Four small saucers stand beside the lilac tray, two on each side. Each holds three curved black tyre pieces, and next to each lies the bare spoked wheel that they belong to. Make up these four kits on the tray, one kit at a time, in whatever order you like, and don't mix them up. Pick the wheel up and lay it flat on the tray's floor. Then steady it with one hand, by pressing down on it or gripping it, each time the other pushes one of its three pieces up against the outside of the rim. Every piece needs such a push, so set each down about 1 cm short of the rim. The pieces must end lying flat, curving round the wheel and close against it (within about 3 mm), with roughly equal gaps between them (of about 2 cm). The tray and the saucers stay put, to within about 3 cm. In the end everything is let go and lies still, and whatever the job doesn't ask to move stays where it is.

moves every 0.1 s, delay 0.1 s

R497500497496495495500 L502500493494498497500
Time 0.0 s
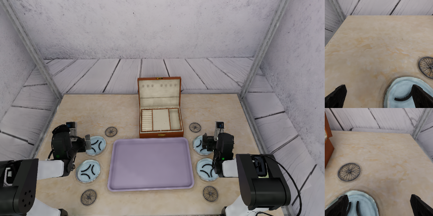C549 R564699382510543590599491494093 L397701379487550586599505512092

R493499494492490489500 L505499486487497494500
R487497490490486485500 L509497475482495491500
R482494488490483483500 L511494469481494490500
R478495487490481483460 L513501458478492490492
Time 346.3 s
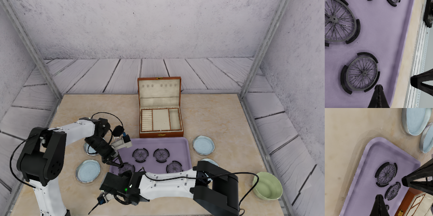C549 R460703325474582550457443570008 L454706341561572466533438428007

R509485502500498502540 L485489501505502503540
R509485501500498503531 L485490501504502503531
R508485501500498503523 L486490500504502503523
R508486500500498503508 L487490500504502502508
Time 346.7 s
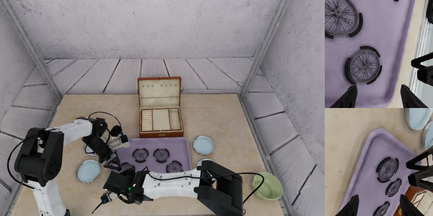C549 R464702325475583551456444570066 L451706341558574466533440427066

R507486500500498503500 L487490501504502502500
R504486500500498503500 L490490500504502502500
R500486500500498504500 L493490500503502501500
R498486500500498504500 L495489500503502501500
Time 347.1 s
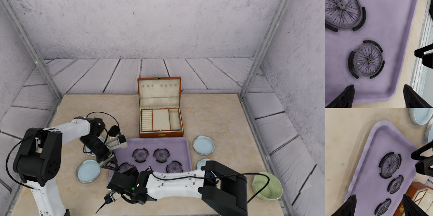C549 R466703325476583551456444570070 L448706341557575466534442426069

R498486500500498504500 L496489500503501500500
R498486500500498504500 L496489501503501500500
R498486500500498504500 L496489501503501500500
R498487500500498503500 L497490501
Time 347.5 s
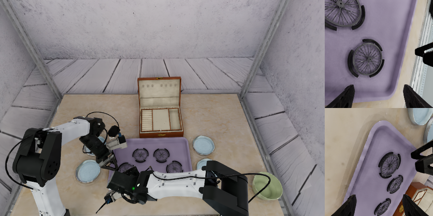C549 R466701325474583550456444570070 L448705341556576466533442426069

R498493500 L498493502
L499497501
hold
hold
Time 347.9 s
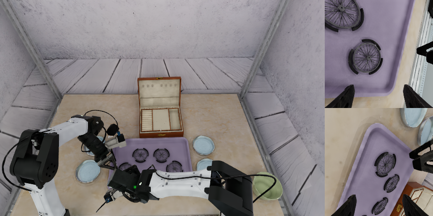C549 R466699325472582550456442569070 L447703341556576468533444424069

hold
hold
hold
hold
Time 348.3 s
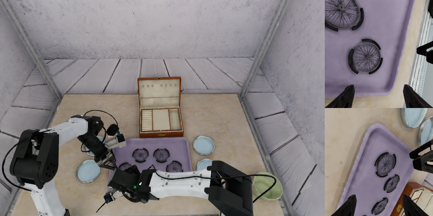C549 R466699325472582550456443569070 L447703341556576468533444424069

hold
hold
hold
hold
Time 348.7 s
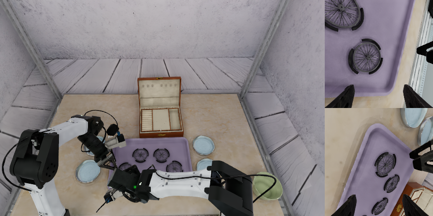C549 R466699325472582550456443569070 L447703341556576468533444424069

hold
hold
hold
hold
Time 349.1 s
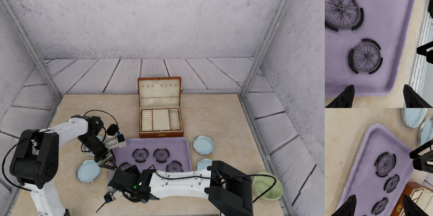C549 R466699325472582550456443569070 L447703341556576468533444424069

done
